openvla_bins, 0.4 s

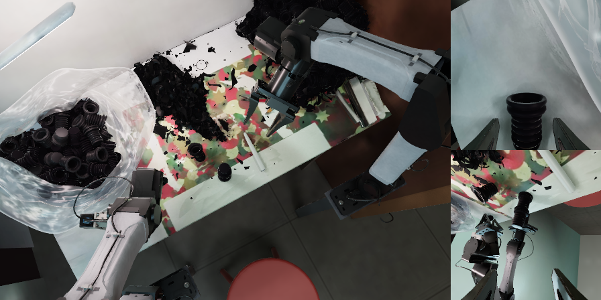R 76 -55 680, -44 77 46, 89 44 12, 59. L -255 187 758, -52 27 81, -4 -96 29, 58. Camera 798, 0 -29 -96

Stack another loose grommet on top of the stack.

131 125 127 135 127 127 162 128 128 128 128 128 128 109
